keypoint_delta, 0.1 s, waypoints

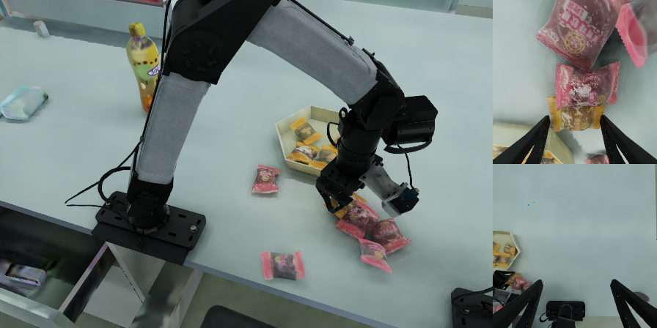R 533 244 401, 14 89 43, 95 0 -30, 95. L 182 523 398, 2 100 1, -70 2 -71, 70. Camera 551, -1 73 68, 100 1 0

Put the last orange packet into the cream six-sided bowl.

R500500500496500501504500499 L502512500498497504490501496
